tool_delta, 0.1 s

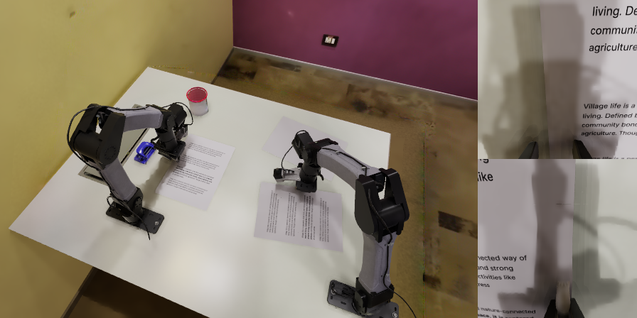R 238 894 458, 1 100 1, 16 -1 99, 9. L -250 899 590, 0 100 0, 93 0 -36, 29. Camera 916, 0 84 55, 100 -1 0

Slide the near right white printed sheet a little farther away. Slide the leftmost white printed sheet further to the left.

R470492494502499532491 L492497477501499502501
